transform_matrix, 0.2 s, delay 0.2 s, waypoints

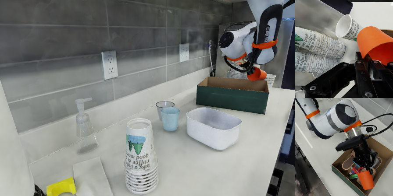R 505 -516 186, 0 -88 -47, -51 40 -76, 4. Camera 84 534 373, 75 -58 -32, -62 -79 -4
matrix: -0.862 -0.508 0.004 0.505 -0.242 0.402 -0.883 -0.516 0.446 -0.762 -0.469 0.186; gripper: 0.004

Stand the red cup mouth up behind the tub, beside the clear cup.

matrix: -0.852 -0.522 -0.037 0.493 -0.223 0.425 -0.877 -0.505 0.473 -0.739 -0.479 0.191; gripper: 0.000
